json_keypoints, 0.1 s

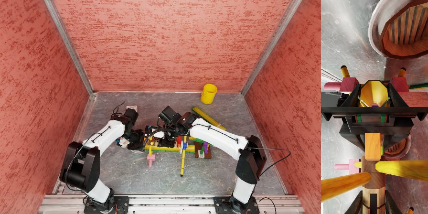R 248 58 156, 3 47 -88, 100 -8 -1, 28. L 256 144 96, -6 -45 -89, 100 -9 -2, 40. Camera -116 61 883, 63 -1 -77, 0 -100 1
{"right": {"points": [244.7, 1.2, 262.3, 224.6, 59.5, 156.6, 272.3, 55.5, 156.2]}, "left": {"points": [262.5, 198.1, 203.0, 285.3, 141.1, 95.6, 225.7, 146.5, 96.8]}}

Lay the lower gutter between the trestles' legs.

{"right": {"points": [244.7, 1.2, 262.3, 238.5, 58.3, 156.5, 258.4, 56.7, 156.3]}, "left": {"points": [263.7, 196.0, 205.4, 266.5, 141.6, 98.0, 246.6, 143.3, 98.5]}}
